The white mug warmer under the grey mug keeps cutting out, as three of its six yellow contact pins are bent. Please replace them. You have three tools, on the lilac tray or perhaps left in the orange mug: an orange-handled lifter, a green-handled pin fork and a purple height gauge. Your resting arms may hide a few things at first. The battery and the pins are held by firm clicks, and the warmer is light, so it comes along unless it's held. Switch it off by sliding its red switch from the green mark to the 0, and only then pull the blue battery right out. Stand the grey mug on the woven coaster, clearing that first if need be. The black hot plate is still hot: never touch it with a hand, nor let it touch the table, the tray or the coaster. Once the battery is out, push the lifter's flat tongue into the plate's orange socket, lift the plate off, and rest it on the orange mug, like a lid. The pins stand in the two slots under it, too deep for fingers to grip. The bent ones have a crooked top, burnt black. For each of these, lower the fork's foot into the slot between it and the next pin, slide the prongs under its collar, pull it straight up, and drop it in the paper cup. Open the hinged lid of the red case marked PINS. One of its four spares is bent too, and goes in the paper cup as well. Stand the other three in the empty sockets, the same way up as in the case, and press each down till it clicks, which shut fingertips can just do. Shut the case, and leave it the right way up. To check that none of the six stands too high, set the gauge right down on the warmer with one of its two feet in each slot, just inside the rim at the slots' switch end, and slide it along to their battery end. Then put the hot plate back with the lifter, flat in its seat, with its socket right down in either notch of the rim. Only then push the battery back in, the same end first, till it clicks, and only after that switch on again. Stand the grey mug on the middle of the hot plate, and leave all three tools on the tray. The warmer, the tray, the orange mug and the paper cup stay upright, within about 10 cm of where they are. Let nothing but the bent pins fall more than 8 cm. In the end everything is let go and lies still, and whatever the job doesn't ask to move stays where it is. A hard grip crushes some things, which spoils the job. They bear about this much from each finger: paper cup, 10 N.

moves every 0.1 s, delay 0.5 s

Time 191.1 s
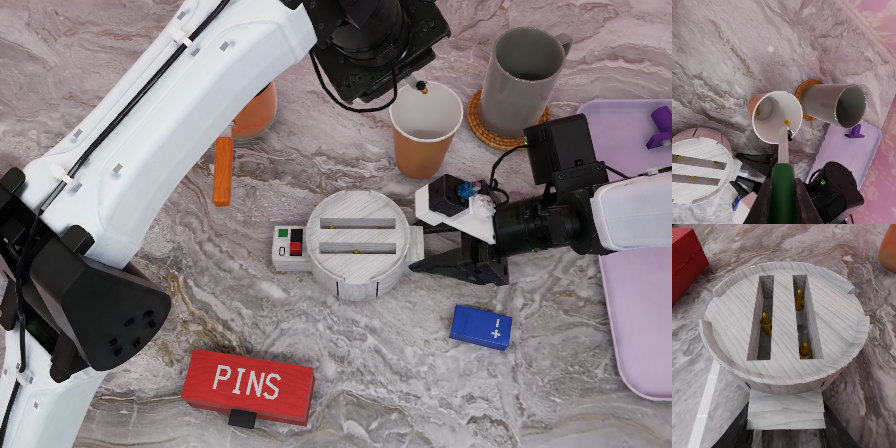C564 R515678329412548502502501600044 L508628354531588538582456536016

L505505506515518516490
L506504507516518516490
L507505507516518516490
L506506506515517516490
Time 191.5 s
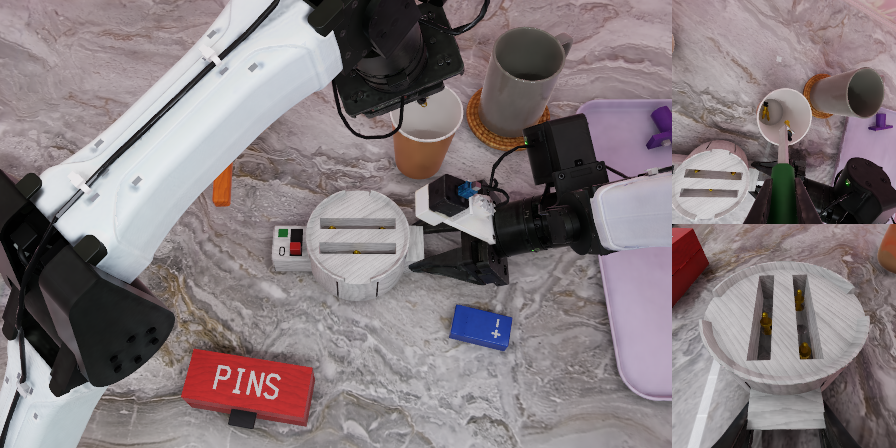C564 R515678329412548502502501600044 L510632352523588541592467519015

L507505507515517516490
L507505507516517516490
L507504507516517516490
L507504507516518516490
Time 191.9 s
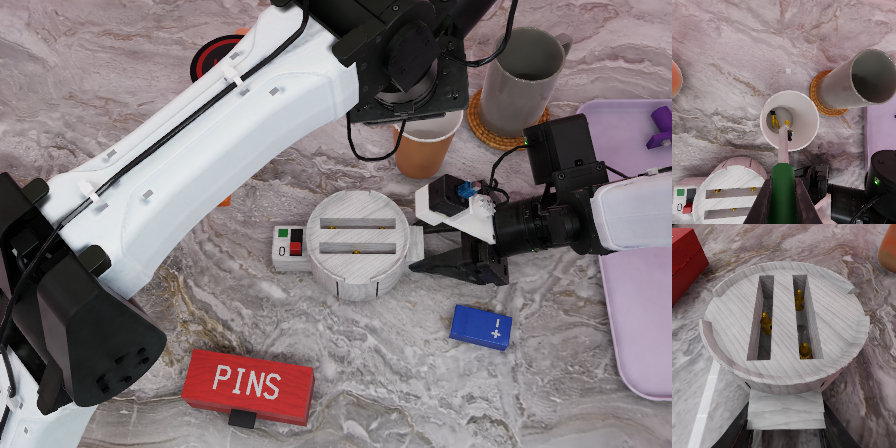C564 R515678329412548502502501600044 L510635351517586547598481498015

L508502508516518515490
L507502508516517515490
L506500508513512511490
L507500507513512510490
